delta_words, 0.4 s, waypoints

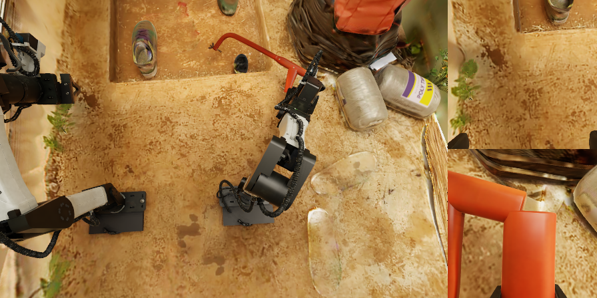R 313 741 395, 44 63 64, 89 -21 -41, 36. L -408 541 292, -2 88 48, 100 0 4, 94. Camera 853, 3 97 25, 100 -3 0

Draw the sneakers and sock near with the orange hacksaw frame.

R left 16 up 42 away 74 tipaway 13 cw 8 tipright 1 close 36 L right 0
